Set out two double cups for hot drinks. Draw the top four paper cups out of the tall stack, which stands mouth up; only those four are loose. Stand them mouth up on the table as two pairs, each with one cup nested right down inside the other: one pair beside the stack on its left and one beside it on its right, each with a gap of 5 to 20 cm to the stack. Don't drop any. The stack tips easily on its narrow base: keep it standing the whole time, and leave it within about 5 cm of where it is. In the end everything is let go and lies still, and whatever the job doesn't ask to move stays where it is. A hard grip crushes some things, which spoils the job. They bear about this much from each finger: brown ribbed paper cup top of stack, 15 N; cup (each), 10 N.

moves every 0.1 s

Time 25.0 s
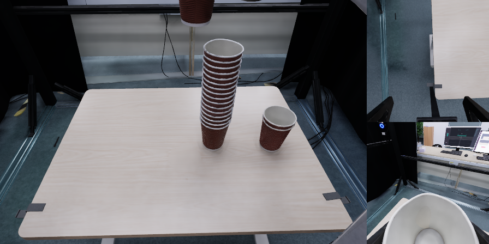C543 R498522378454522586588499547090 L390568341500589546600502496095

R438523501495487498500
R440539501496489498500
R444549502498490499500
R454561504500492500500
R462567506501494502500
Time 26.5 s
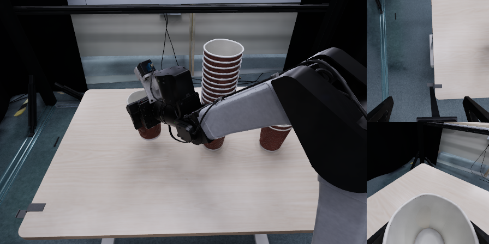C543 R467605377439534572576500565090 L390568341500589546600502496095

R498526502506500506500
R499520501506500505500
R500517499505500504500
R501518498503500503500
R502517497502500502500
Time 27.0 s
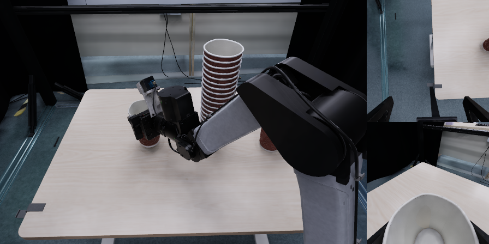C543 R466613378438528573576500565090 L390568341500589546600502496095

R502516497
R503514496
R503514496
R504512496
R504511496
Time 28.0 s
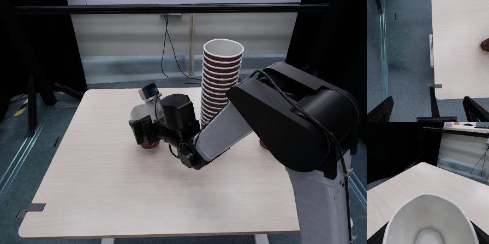C543 R466616377438526574576499565090 L390568341500589546600502496095

R501506498
R501506499
R501506499
R501506499
R501506499
R501505499
R501505499
R501505499
R501505499
R501505499
R501505499
R501505499
R501505499
R501505499
R501505499
R501505499
R501505499
R501505499
R501505499499500499506
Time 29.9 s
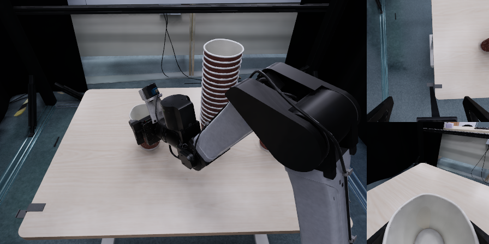C543 R466616377438525574576499565091 L390568341500589546600502496095

R501504499499500499506
R500502499
R497485504504500504500
R495473507507500506500
R495472507507500506500
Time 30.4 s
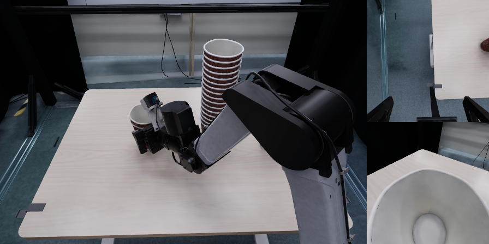C543 R468624375439534572576500565094 L390568341500589546600502496095

R497471504507500506500
R499470502506500505500
R504464495504500503500
R509458489502500502500
R515451482499500500500
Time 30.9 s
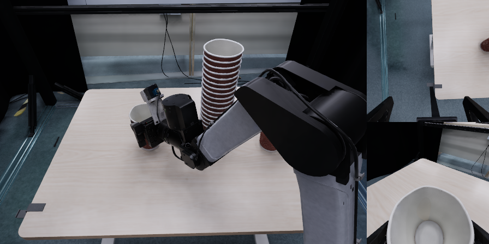C543 R468614374438529573576500565094 L390568341500589546600502496095

R519452477497500497500
R519461477494500495500
R518471478492500494500
R514488483491500493500
R510496487492500493500
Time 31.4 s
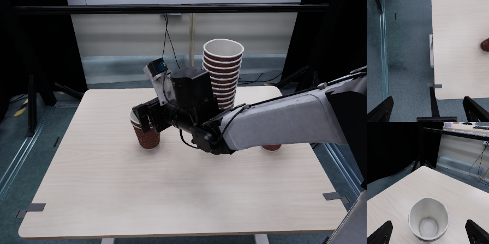C543 R474597368439532572576500565094 L390568341500589546600502496095

R506499493494500495500
R504497496497500498500
R502493498
R501490499
R501489499
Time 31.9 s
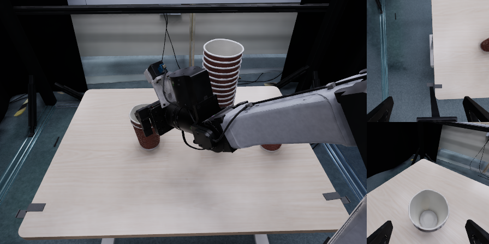C543 R475599367440537571576500565094 L390568341500589546600502496095

R501489499
R501489500
R500491500
R499495501
hold
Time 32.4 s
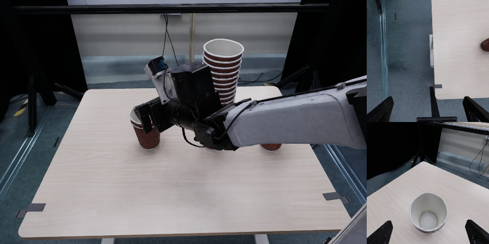C543 R475596366440536571576500565094 L390568341500589546600502496095

hold
hold
hold
hold
hold
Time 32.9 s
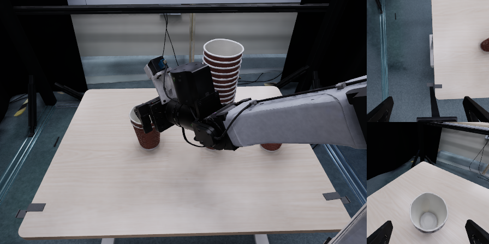C543 R475596366440536571576500565094 L390568341500589546600502496095

hold
hold
hold
hold
hold
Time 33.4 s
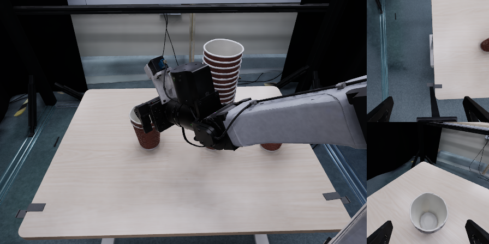C543 R475596367440536571576500565094 L390568341500589546600502496095

hold
hold
hold
hold
hold
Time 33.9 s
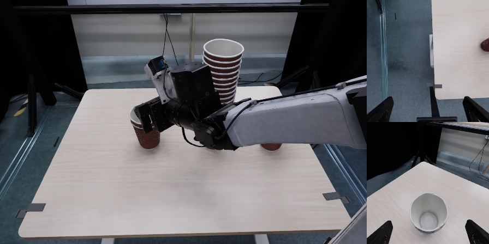C543 R475596367440536571576500565094 L390568341500589546600502496095

done
